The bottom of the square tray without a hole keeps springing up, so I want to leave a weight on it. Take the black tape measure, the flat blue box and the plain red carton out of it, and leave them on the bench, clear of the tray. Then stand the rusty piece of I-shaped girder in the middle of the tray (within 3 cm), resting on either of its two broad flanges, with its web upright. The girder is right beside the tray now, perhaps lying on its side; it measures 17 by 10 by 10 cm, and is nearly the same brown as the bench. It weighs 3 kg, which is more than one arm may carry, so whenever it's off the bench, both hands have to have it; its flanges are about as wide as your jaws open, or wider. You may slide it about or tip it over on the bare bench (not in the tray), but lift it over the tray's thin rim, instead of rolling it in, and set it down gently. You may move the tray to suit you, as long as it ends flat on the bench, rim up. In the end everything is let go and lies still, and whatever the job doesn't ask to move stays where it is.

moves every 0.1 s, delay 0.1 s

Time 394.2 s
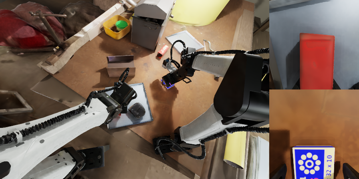C564 R565636331486597521586502550082 L487636290500594533600500500038

L500499500500500499482
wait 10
R500488500 L501483499
R500476500 L501467499
R499468500 L501453500
R498461502 L502443504
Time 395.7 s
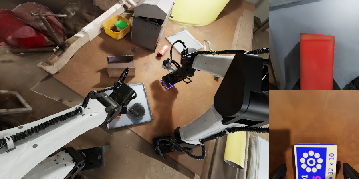C564 R565635330485597519586503550082 L487631289501595532600499500038

R498460502504500499500 L501441505
R498470501 L497458501
R494477496501499499500 L494461498498503503490
R489480493 L492458498498506504490
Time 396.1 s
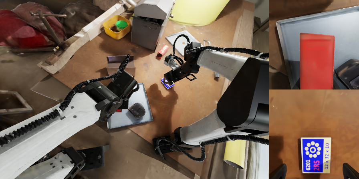C564 R565627329486597521586502550082 L489618290503594534600497500038

R485478491502498499500 L493448502499508503490
R489480494 L494455504501506501490
R488485488 L485463511501507501490
R485491482499500500500 L476471517499509503490
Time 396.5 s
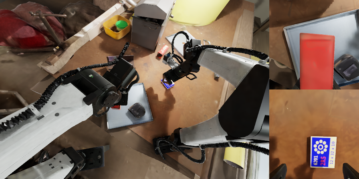C564 R561622328485596523585500553082 L488607292505594533600497493038

R481494477 L472470525500510503490
R480493478499499499500 L473474531501512502490
R481493479 L475485532500515502490
R482494479 L473495533498515502490
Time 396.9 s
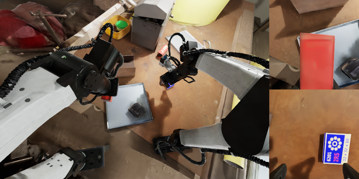C564 R554621321483596521583502556082 L478600301506594534599498488038

R489496485500501498500 L483497524498513502490
R490496485 L485494527500513501490
R489497484500501498500 L484491532502514500490
R485496480 L478491539502514500490
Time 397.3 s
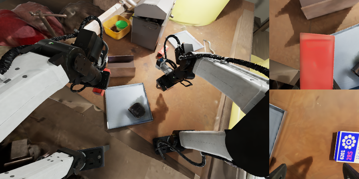C564 R549621316483596521582502557082 L471602308508595530598498478038

R489496486 L482493531502511500490
R490496486500501498500 L484493531502512500490
R489497485 L483493533502513499490
R486497480500501497500 L478493541502514499490
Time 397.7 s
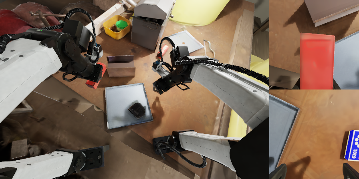C564 R544621312482596520581503559082 L463602317510595530595499470038

R490496485 L481494531501510500490
R491496486501502498505 L482496528501511500490
R491497485500502498505 L482495527500513499490
R486498481 L477495534500514499490
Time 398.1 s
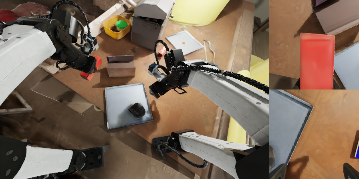C564 R539620307482596520580503560087 L456601326513594530593499462038

R491497486 L480497527500510499490
R491497486501502498500 L481499524499511499490
R491498485501502497500 L482499525498512499490
R486498481 L477498534499513499490
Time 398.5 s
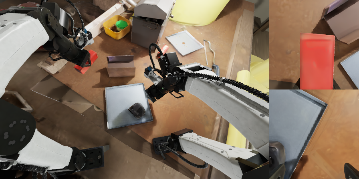C564 R534620302481596519578503562087 L448601335515594530589500455038

R491497487501502498500 L481499524499510499490
R492497487501503498500 L482508519498510499490
R491498486501503497500 L484515518497512498490
R487498481501501497500 L481519525498513498490
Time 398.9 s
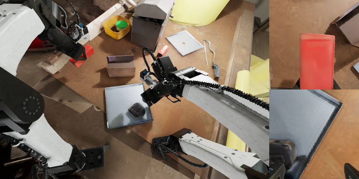C564 R529620297481596519577503564087 L441602344517594529585501448038

R487498481501501498506 L484532520498512498490
R488497482501503498506 L490540510497512498490
R488498483501503498500 L498544505498513498490
R493498489501504497500 L501534506500510498490
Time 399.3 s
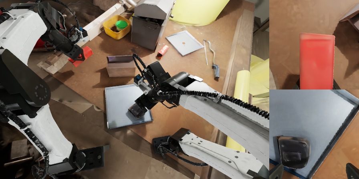C564 R522619290480596518574504567092 L436611348519595525580500439038

R494500489502504497500 L501539507500510498490
R494500489502503497500 L499539508501510498490
R492500488502502498500 L499541507501510498490
R496499494502503498500 L499533506501507497490
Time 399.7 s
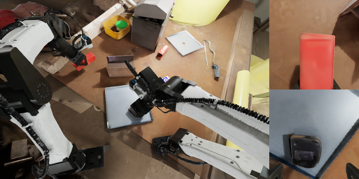C564 R518620285480597516573504568092 L437621348522595523574499432038

R498501496503503498500 L499529506501505497490
R499502497503503498500 L500524507502503498490
R498503496503502498500 L500524506501502498490
R498502499503502499500 L501525504
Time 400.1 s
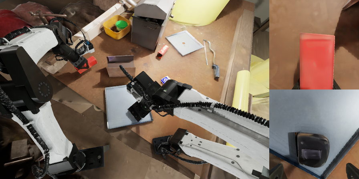C564 R517621282482597515573503568092 L436627349522595523572500430038

R498501501504502499500 L500523504
R498502503504502500500 L501521503
R498503504504502500500 L501521503
R497503506505502500500 L501521503499501497490
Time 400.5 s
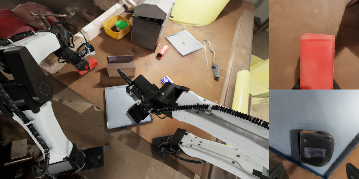C564 R517623281483598514573503568092 L436631349522595523571501430038

R496503507505502501500 L501521503499501497490
R496502508505501501500 L501518502499501497490
R497500508505502501500 L501515501499501497490
R497499508505502500500 L501512501499501497490
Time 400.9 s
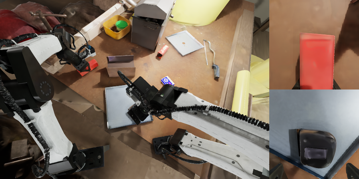C564 R517624280483597514573503568092 L436633349522595524571501430038

R497498508505502500500 L501511501499501497490
R498498508505502500500 L501511501498501497490
R498498508504501500500 L501511500498501497490
R498499507504501500500 L500510500
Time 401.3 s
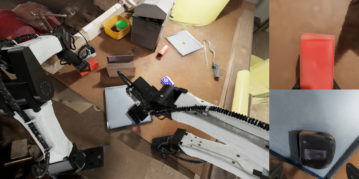C564 R516624281483597516574502567092 L437635349524594523571499429038

R498499505 L499504502
R499499503 L500500502
L500500502
L500500502
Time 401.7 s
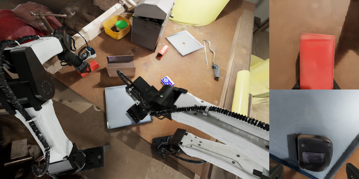C564 R516624282483597519574500567092 L437636349525594522571498429038

hold
hold
hold
hold
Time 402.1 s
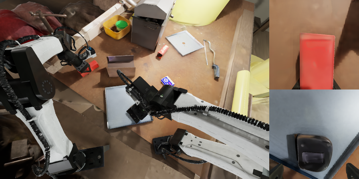C564 R516624283483597519574500567092 L437636350525594522571498429038

R499511499 L500501500500500500534
R498519498499501500500 L500500500500500500534
R498520498 L499500500500499501524
R498519499 L499498500
